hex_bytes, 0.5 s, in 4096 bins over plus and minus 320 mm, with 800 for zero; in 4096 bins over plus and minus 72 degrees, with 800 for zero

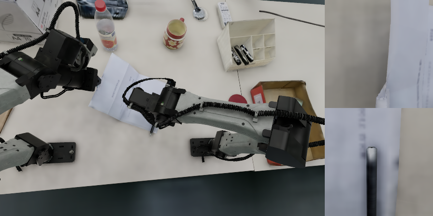R 84 648 133, 6 99 16, 96 -2 -28, 29. L -137 584 227, 39 88 27, 91 -33 -24, 9. Camera 700, 14 96 23, 99 -14 0

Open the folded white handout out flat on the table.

7C97EB87F8048007CFB397A26F58937918057DAFFF
